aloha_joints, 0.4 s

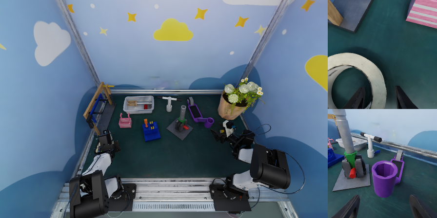R joints -21 84 17 51 -56 -16, 331 -283 137, 80 58 -14, 59 -81 4, 70. L joints 16 63 18 -6 -3 -4, 255 386 36, 60 23 -77, 36 -93 1, 46. Camera -142 54 870, 65 0 -76, 0 -100 0
[0.278, 1.100, 0.308, -0.097, -0.053, -0.077, 0.49, -0.372, 1.458, 0.289, 0.890, -0.983, -0.271, 0.74]

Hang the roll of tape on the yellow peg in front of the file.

[0.262, 1.140, 0.296, -0.044, -0.087, -0.104, 0.50, -0.372, 1.458, 0.289, 0.890, -0.983, -0.271, 0.74]
